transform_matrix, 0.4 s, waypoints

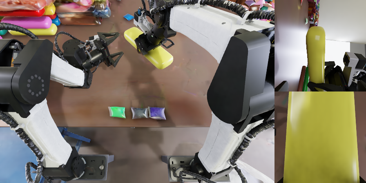R 465 -32 130, 36 29 -89, 60 -80 -2, 69. L 463 83 144, 62 -78 -1, 9 6 99, 94. Camera 55 -1 549, 42 1 -91, 1 -100 0
right matrix: 0.713 0.602 0.360 0.465 0.527 -0.798 0.291 -0.032 0.463 -0.018 -0.886 0.130; gripper: 0.069
left matrix: 0.780 0.085 0.620 0.463 0.618 0.055 -0.784 0.083 -0.101 0.995 -0.010 0.144; gripper: 0.094

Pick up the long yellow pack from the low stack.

right matrix: 0.693 0.617 0.373 0.469 0.540 -0.787 0.299 -0.025 0.478 -0.006 -0.878 0.140; gripper: 0.028
